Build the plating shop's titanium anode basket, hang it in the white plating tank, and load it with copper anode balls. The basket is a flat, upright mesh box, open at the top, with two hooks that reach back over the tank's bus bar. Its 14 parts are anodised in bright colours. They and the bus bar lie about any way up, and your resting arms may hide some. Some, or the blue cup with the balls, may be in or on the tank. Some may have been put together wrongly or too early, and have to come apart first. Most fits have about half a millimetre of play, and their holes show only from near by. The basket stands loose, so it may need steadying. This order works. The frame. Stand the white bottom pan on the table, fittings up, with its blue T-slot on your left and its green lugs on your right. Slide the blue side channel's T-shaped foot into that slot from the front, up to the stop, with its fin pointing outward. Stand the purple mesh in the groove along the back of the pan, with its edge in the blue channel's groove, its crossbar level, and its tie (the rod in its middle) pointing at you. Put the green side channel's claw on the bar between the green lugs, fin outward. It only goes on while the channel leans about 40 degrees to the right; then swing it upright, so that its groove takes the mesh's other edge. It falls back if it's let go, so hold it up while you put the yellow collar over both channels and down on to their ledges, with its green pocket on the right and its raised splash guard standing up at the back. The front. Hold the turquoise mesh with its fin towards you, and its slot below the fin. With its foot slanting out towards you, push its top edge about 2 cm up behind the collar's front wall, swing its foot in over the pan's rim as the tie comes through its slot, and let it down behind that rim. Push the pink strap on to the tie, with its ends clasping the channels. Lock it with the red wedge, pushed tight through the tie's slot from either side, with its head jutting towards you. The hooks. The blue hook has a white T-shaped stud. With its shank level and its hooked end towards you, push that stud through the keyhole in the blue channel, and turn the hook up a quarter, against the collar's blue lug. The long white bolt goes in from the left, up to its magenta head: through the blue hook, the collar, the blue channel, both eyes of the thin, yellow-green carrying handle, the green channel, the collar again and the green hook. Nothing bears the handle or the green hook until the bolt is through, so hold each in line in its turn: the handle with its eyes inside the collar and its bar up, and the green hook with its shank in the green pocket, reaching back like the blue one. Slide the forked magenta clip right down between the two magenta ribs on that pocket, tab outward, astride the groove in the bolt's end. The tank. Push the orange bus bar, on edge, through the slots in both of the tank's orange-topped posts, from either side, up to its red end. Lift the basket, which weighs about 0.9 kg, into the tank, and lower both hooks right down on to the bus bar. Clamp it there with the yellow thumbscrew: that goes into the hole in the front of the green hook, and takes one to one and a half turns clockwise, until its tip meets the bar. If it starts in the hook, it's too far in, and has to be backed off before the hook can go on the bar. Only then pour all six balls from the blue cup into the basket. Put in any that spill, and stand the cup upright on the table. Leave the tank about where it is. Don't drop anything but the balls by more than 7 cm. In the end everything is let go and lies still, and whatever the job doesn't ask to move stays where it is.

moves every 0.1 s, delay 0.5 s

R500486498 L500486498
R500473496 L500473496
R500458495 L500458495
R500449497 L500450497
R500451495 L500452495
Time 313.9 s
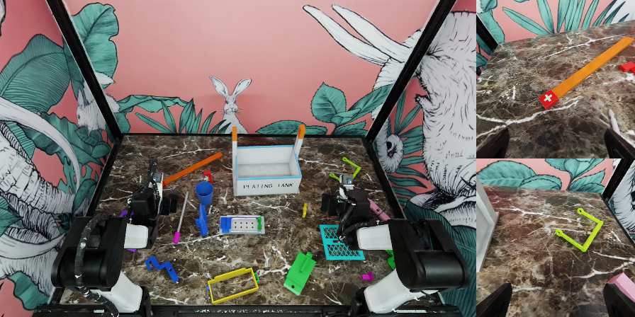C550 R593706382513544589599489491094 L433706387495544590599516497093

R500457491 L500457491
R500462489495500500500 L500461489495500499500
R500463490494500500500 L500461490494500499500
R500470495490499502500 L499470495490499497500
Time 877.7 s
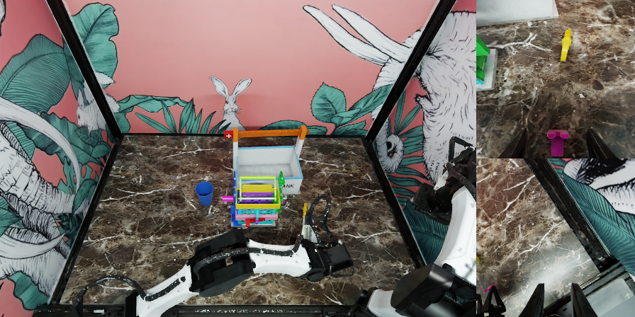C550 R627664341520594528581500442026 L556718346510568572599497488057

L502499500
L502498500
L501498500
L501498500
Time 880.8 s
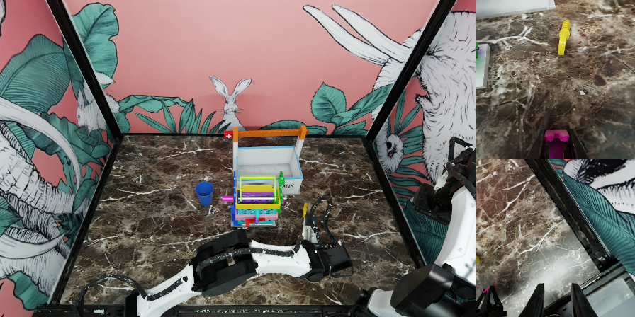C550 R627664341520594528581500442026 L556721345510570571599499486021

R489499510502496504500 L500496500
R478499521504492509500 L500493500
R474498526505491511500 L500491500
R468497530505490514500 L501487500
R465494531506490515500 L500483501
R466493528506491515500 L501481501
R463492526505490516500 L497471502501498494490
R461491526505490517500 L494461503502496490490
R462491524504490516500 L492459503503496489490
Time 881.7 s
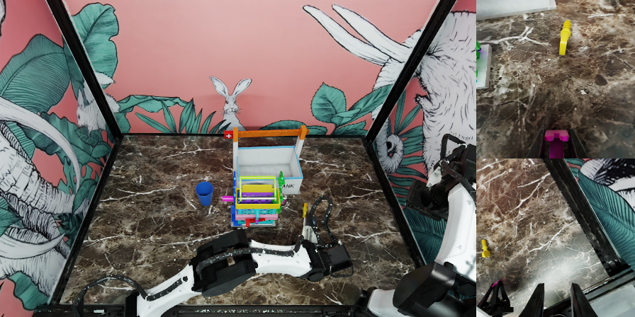C550 R622665346512594531585507448026 L556721345510570571599500486021

R460490523504490517500 L488463505503494486490
R457489521503490518500 L485472506504493484490
R460489519503491517500 L484480506504492485490
R457489518502490518505 L486478508505492482490
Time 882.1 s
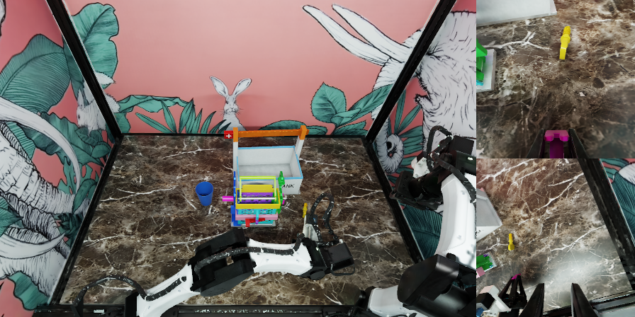C550 R612664354496593536589520458026 L556717346510570571599499487021

R455488517502490519505 L488474509506491480490
R458487515501490518500 L488474509506491480490
R455486513501490519500 L489470510507491479490
R454484512500490520500 L488470510507490478490
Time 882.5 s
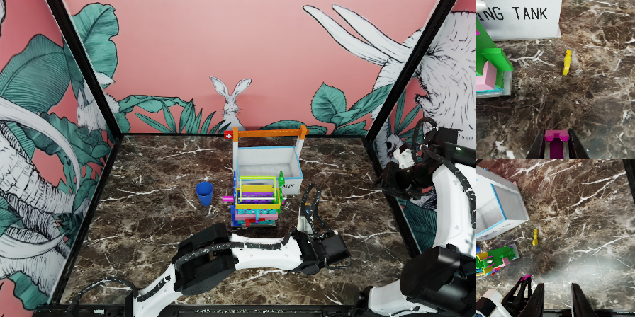C550 R601662360479590538589534470026 L552706346515567572599487491021

R456485510500490518500 L488474509506491480490
R455484508499490519505 L488473509506491480490
R453483507498489520505 L487472510507491479490
R457483505498490519500 L487475508506491481490
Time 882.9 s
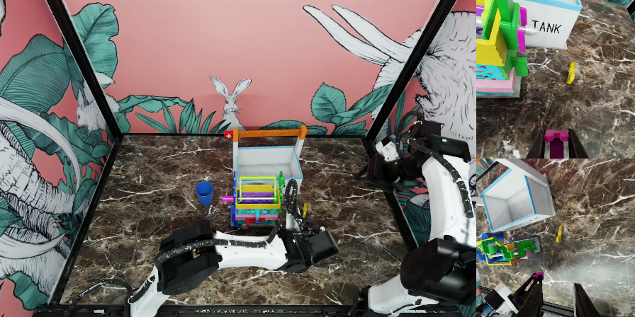C550 R590660365462585537586547480030 L547700348520563575596473497021

R456482504497490520500 L486473509506490480490
R454481501496489520500 L486471509506490478490
R458481501496490519500 L486475508506491481490
R456480499496489520500 L485473509506491480490
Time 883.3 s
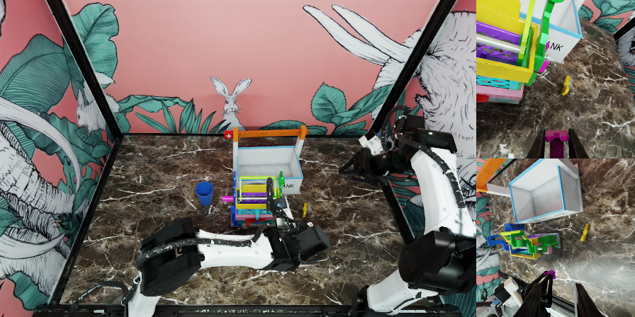C550 R578658369446578532580560489034 L543693350525556579590457502021

R455479497495489521500 L484471509506490478490
R460480497495490519500 L485475508506491480490
R459478496494490520500 L484473508506491479490
R458476494492489521500 L483471508506490478490
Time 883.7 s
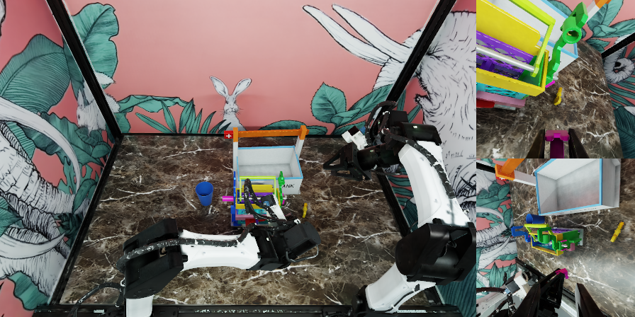C550 R566655370432569525570571496035 L538686351528549583581442507021

R463478494493490518500 L485476507505491480490
R461477492492489519500 L484473508506491479490
R460475490491488520500 L482472508506491478490
R466477491491490518500 L484477507505492481490
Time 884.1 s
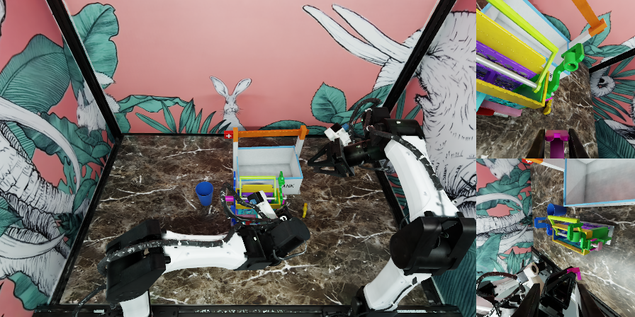C550 R554651370420558515559581502035 L534679354529541586570429510021

R464476489490489519500 L483473507505491479490
R463475487488489520500 L482472507505490477490
R469477490490490518500 L484478505505492481490
R480482494492494514500 L481476506505491479490
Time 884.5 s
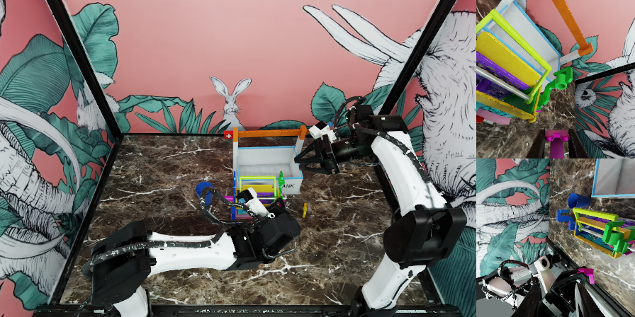C550 R543647369412547504547588504035 L529672355529533590556418512021

R492487499494497509500 L479473507506491476490
R496490499495499507500 L476469508506490473490
R497492500496499505500 L475465508506489471490
R498493501497499505500 L483474505505492478490
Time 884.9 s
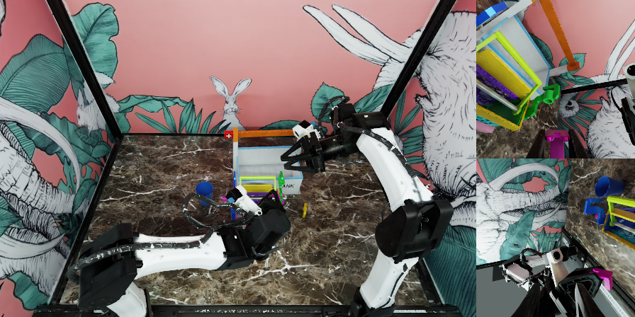C550 R532643366406533491533594502035 L524665358527524593540409512021

R498494501497499505500 L484478504505493480490
R498495501497499504500 L485482504504493482490
R499497500 L484482504504493482490
R500498500 L487486503503495485490
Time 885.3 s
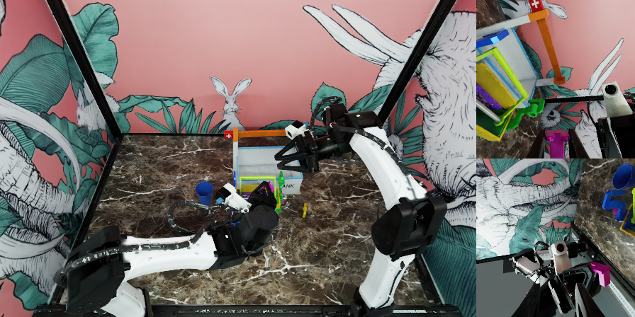C550 R528640365405527487528596500035 L518657360522515596520403511021

L489487502503496486490
L490489502503497488490
L491490501503497489490
L492491501503497489490
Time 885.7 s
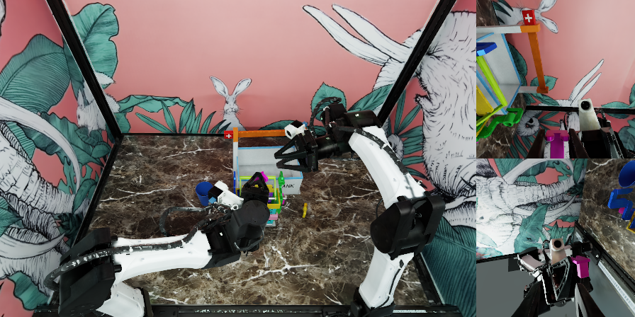C550 R528639365404524485524597497035 L514650362516508598502400508021

L492492501503497490490
L493492501503498490490
L492492501502498490490
L494493500502499491490
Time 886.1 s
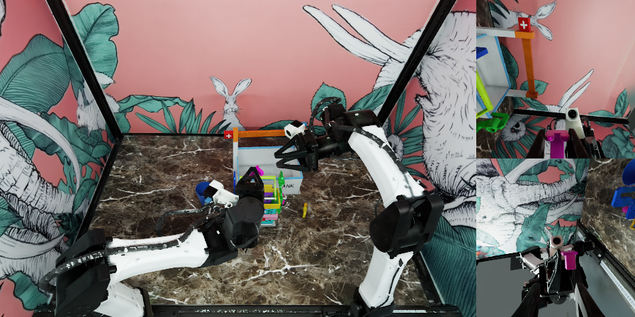C550 R528639365404522485523597497035 L510646363513504599492401505021

L496496500502499493490
L498498499502500495490
L499499499501500496490
L499500499501500496490
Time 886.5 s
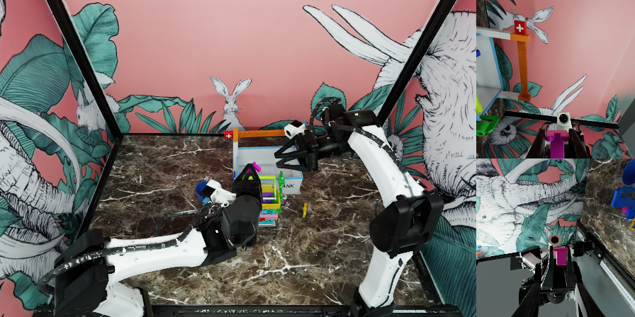C550 R528639365404522485523597497035 L509643363510502600485401503021

L500500500501500497490
L500501500
hold
hold
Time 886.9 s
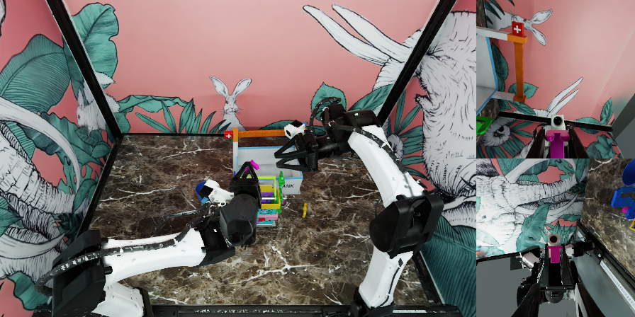C550 R528639365404522485523597497035 L507642363508501600481402502021

hold
hold
hold
hold
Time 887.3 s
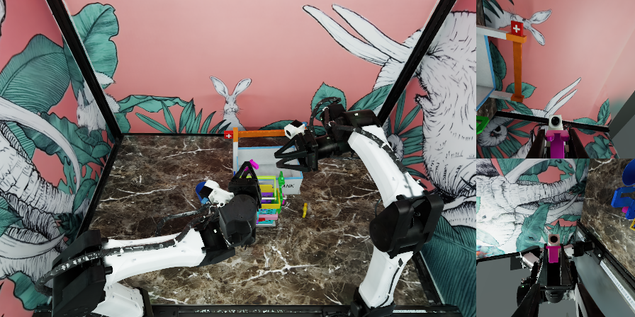C550 R528639365404522485523597497035 L507642363508500600479402502021

R489502499500500501500
R480504497
R476504496500500503500
R479496494502500503500
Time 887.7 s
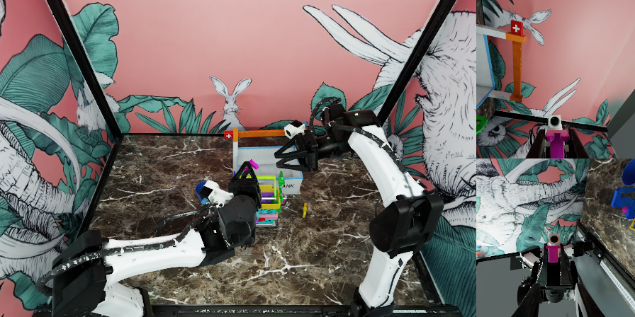C550 R528639365404522485523597497035 L507641363508499600478403501021

R484489497504501503500
R487489498505501503500
R488492497504501502500
R491494496503501501500
R492493496503501501500
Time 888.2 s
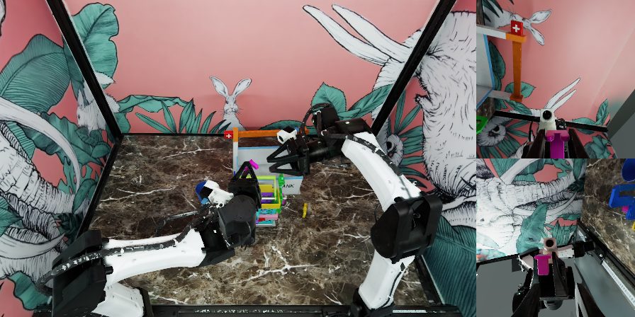C550 R523644365404522483523597493035 L507641363508499600478403501021

R493493496504501501500
R492494495504501500500
R491495494504501500500
R493494494504501500500
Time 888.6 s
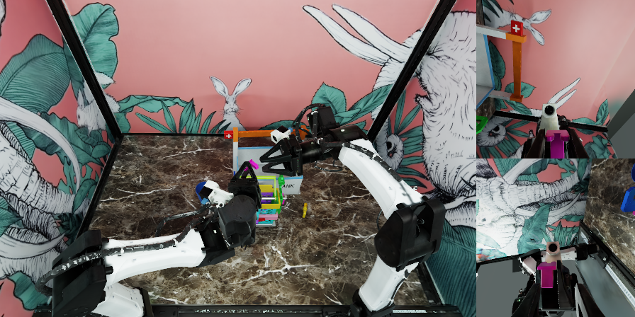C550 R518643365403520483521598493035 L507641363508499600478403501021

R497494495504501500500
R499493496504502501500
R500493496504502500500
R500493495504501500500
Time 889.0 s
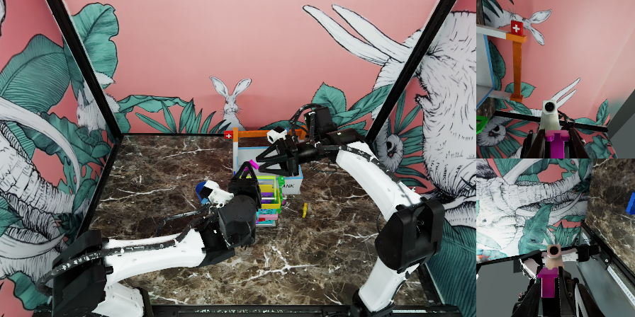C550 R516643365403519483521598493035 L507642363508499600478403501021

R500492496505501500500
R500492496504501501500
R500495497503500501500
hold
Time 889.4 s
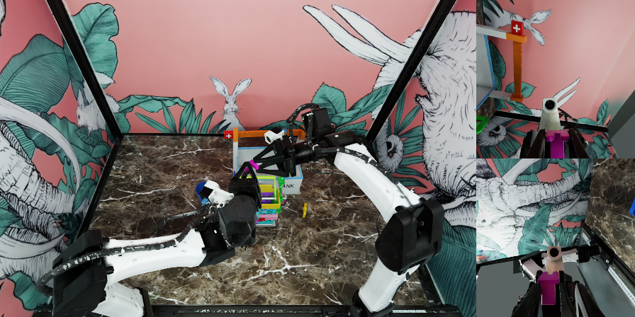C550 R514644365403519483521598493035 L507642363508499600478403501021

R499503501
R499504501
R500504501
R500504501
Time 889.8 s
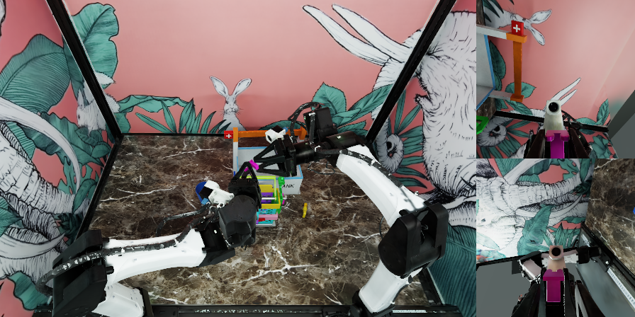C550 R515641364403519485520598496035 L507642363508499600478402501021

R500504501
R500504501
R500504501
R500503501
R500503501
R500503501
R500503501
hold
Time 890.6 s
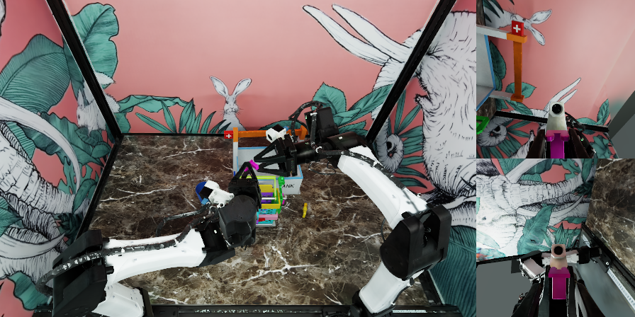C550 R515641363403519485520598497035 L507642363508500600478402501021

hold
hold
hold
hold
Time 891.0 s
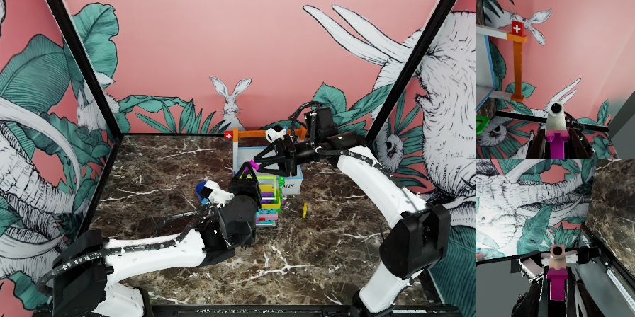C550 R514641363403519485520598497035 L507642363508500600478402501021

R500500499
R500500499500500500465
R500500499500500500465
R500498499501500500486
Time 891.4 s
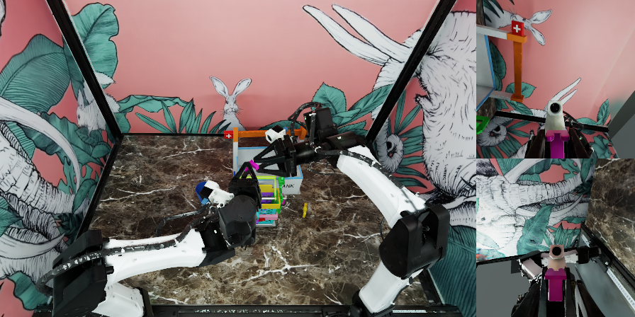C550 R514642363403519485520598496035 L507642363508500600478402501021

R500499500501501500488 L500498500
R500498500501501500488 L500498500
R500499500500501500488 L500498500
R500498499 L500497500
R500498499 L500497499
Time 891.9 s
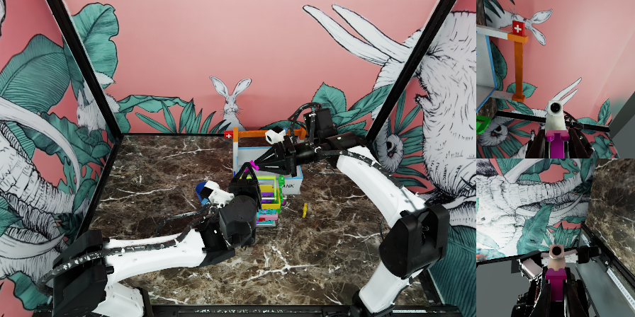C550 R514642363403519485520598496013 L507642363508500600479402502021

R500498499 L500497499
R500497499 L500497499
R500498499 L500497500
R500498499 L500497500
